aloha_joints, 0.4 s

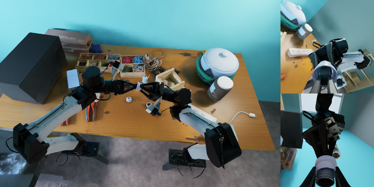R joints 29 79 38 66 -55 -76, 238 -20 351, 6 97 25, -14 -24 96, 32. L joints -31 68 56 3 49 -43, 239 17 357, 17 -98 -10, -63 -18 75, 12. Camera -133 -33 935, 50 3 -86, 8 -100 2
[-0.546, 1.185, 0.980, 0.061, 0.856, -0.759, 0.13, 0.509, 1.380, 0.671, 1.154, -0.957, -1.333, 0.34]

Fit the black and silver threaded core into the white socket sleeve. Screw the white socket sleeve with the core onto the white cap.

[-0.544, 1.186, 0.976, 0.065, 0.868, -0.761, 0.07, 0.518, 1.384, 0.678, 1.144, -0.941, -1.395, 0.29]
